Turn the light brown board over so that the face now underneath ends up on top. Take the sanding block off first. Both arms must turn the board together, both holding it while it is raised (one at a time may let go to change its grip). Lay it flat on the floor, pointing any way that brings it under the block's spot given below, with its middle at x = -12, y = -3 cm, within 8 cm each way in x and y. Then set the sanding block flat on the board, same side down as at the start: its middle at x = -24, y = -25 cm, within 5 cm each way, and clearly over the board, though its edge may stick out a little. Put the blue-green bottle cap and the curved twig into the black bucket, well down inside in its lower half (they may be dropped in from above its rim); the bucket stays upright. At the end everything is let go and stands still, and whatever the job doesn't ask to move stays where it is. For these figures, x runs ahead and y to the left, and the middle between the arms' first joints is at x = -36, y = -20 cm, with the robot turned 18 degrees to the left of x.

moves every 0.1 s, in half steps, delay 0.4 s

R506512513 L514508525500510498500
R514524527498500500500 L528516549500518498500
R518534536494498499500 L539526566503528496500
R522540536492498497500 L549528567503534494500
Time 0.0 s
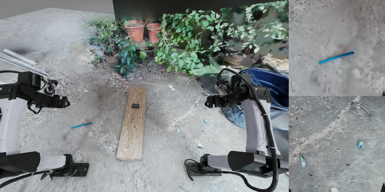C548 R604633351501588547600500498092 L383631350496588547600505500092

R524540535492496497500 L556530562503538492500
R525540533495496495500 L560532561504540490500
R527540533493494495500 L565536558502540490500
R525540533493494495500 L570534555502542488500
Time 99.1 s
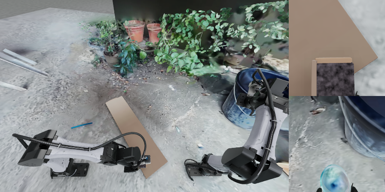C548 R642621353536570561588496453027 L499688285551586505499506400038

R566460517507518497490 L536488537
R572464520507518497490 L539490543
R575472523507520497490 L541494548
R579480526507520497490 L538498549
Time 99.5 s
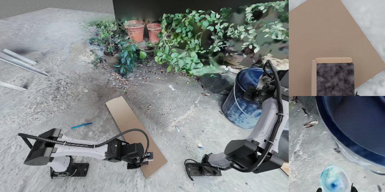C548 R650612356542567561585496447027 L503688288551586505500506400038

R580490528509518497490 L537504547
R582494530509518495490 L535510545
R582502532509516495490 L530518538
R580508532509516495490 L527524533
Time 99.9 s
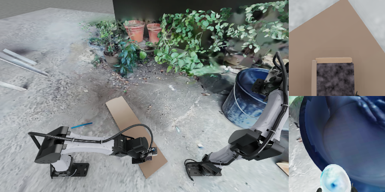C548 R661608363547564561580497440027 L509689295551586506500506400038

R574514529509514497490 L523520522499502494490
R563516523509514497490 L518514515499502494490
R552514515507512497490 L512508512
R536506502504510499490 L505508509
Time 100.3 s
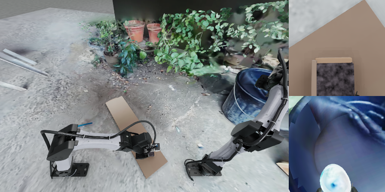C548 R674608371553559561576499435027 L512694301549587505500506400038

R533514500500508500490 L501510508
R534514502500506500490 L499508508
R534508502502506500490 L497508508
R531504499502506498490 L497510508
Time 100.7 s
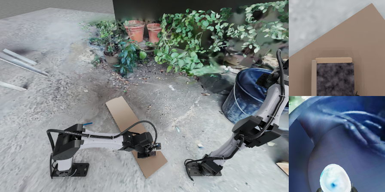C548 R681610377556556561573500432027 L515696302552585505499506400038

R527500499502506498490 L495512507
R525500496502506498490 L493512507
R527502499 L493512507
R527504499 L493514507
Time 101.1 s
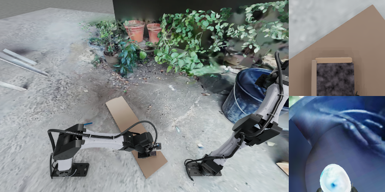C548 R684613379556557560573501431027 L515696302553585505499507400038

R523502496 L493512507
R520500491 L493510505
R518494489 L495508503
R517494487 L495506503
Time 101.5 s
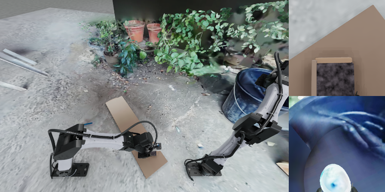C548 R686614381557556560572501431027 L515697302553585505499507400038

R517494487 L495506503
R517496487 L498504502
R512496490 L498504502
R507498495 L498504502
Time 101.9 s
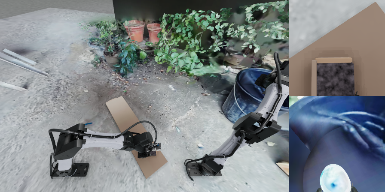C548 R687615382557556560572501431027 L515697302552585505499506400038

hold
L498504502
L498502502
hold
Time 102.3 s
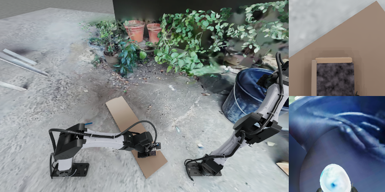C548 R688614380558556559571501430027 L515697303552585504499505400038

L498504502
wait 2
R500500500500500500526 L498502502502500502518
R500500500500500500526 L498502502502500502518
R500500500500500500516 L500502502500500500512
hold
L502496500
L502494498
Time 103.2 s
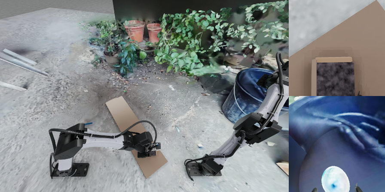C548 R689614380558556559571501429051 L515698303552585504499505400055

R485482483 L504482499
R469466468 L504470499
R459452456500500498511 L504444499500500498508
R450430451503500494511 L510414502501500496508
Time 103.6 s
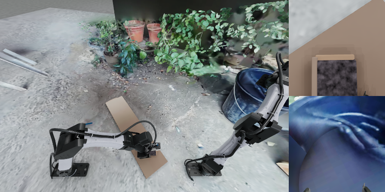C548 R689614380558556559571501429051 L514699303551586504499505400055

R450418449507500493519 L499390504504500490510
R453420453507500493514 L491372507505500485506
R458432460505500495506 L479368506505500483500
R461444465505500495514 L468380507505500483520
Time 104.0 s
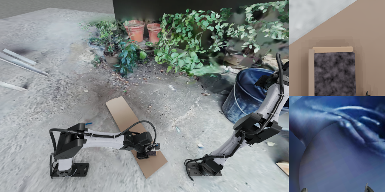C548 R686614377557559557571501429062 L511699302545589503498504400063

R465448468505498495514 L463402504502500486520
R465454468505498497507 L457424501502502490510
R467454470 L460446497
R456440460505498497500 L450448493
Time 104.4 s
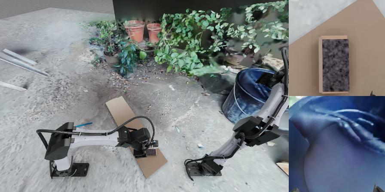C548 R681606372558557558570501429082 L507684303548587504499505400079

R446426450505498497500 L439442491
R458434462507498495500 L455446492499500494500
R478466484505498495500 L481456495499502492500
R492506499 L493476493
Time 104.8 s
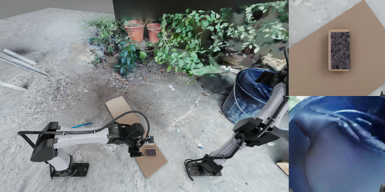C548 R678603369557559557570501429089 L501677304549587505499506400088

R492512499 L493484493
R492508499 L493484493
R492508499 L493484493
R492508499 L495484495
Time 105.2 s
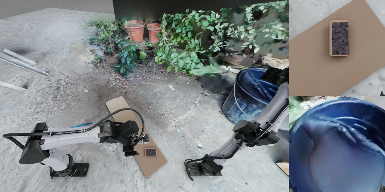C548 R674594364560554560570501429089 L496672304551586505500506400088

R492504497 L497486495
R490500496 L498492498
R492496497
R492492497
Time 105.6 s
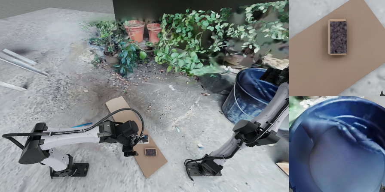C548 R674595364559555559570501429089 L495671303551586504499506400088

R492488497
R492490497
R494490497
R498494500
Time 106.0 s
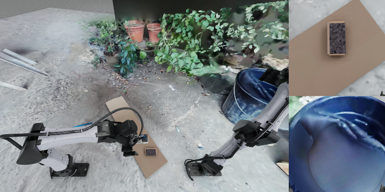C548 R674596364558556558570501429089 L495670303552585504499505400088

hold
R503502505
R503502505
R503502505
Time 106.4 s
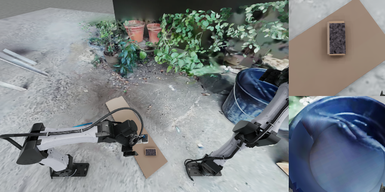C548 R673595363559555559570501429089 L495670303552585504499505400088

R504502503
R504502503
R504502503
R503504505
R503506505
R505508505
R506508503
R504506503
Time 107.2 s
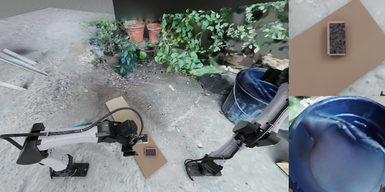C548 R673594363559555559570501429089 L495670303552585504499505400088

R502504502
hold
hold
hold
hold
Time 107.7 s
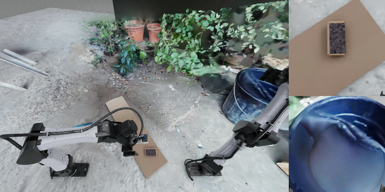C548 R673595363559555559570501429089 L495670303552585504499505400088

hold
hold
hold
hold
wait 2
